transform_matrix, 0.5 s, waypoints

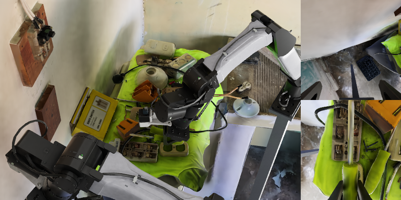R 236 32 67, 32 16 -94, 51 -86 3, 21. L 271 442 297, 45 -2 -89, 1 -100 3, 92. Camera -142 705 1092, 36 -56 -74, -84 -54 0
right matrix: 0.797 0.515 0.315 0.236 0.490 -0.857 0.160 0.032 0.352 0.027 -0.935 0.067; gripper: 0.021
left matrix: 0.894 0.007 0.447 0.271 0.017 -1.000 -0.020 0.442 0.447 0.026 -0.894 0.297; gripper: 0.092

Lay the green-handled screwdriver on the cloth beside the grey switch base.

right matrix: 0.885 0.400 0.238 0.207 0.367 -0.914 0.172 0.084 0.287 -0.065 -0.956 0.055; gripper: 0.007
